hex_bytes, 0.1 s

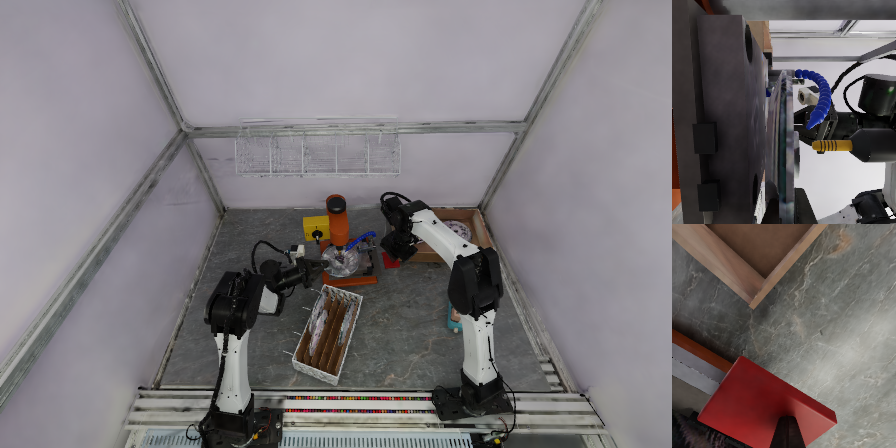R 183 781 525, -4 100 6, 65 7 -76, 0. L -51 775 501, 92 -2 40, -1 -100 -1, 6. Camera 882, -1 75 66, 100 2 0

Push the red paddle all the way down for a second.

7FB80280C800800800FFF8048027FA7FF809802FFF
